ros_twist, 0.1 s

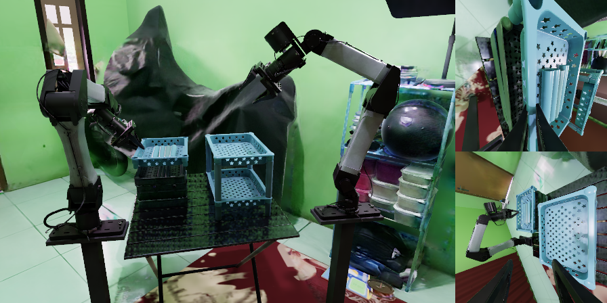R 136 -97 378, 36 68 -64, 0 -69 -73, 60. L 278 277 170, 18 -64 -75, 1 -76 65, 12. Camera -832 102 504, 94 -13 -31, -13 -99 0

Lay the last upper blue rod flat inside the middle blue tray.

right_twist: {linear: {x: 0.001, y: 0.002, z: -0.013}, angular: {x: -0.04, y: 0.02, z: 0.05}}
right_gripper: {position: 0.060}
left_twist: {linear: {x: -0.002, y: 0.012, z: -0.054}, angular: {x: 0.00, y: 0.00, z: 0.00}}
left_gripper: {position: 0.000}
